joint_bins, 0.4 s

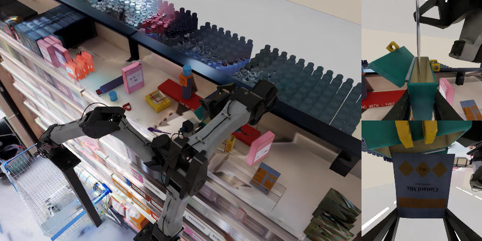R joints -4 106 111 -71 -71 109, 396 -168 364, 20 93 -30, -98 17 -11, 79. L joints -64 147 96 78 -51 18, 385 -180 225, 94 -16 29, -18 -98 6, 36. Camera -190 -532 1023, 50 42 -75, 64 -77 0

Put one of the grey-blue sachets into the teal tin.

128 135 137 123 128 126 204 128 128 128 128 128 128 0
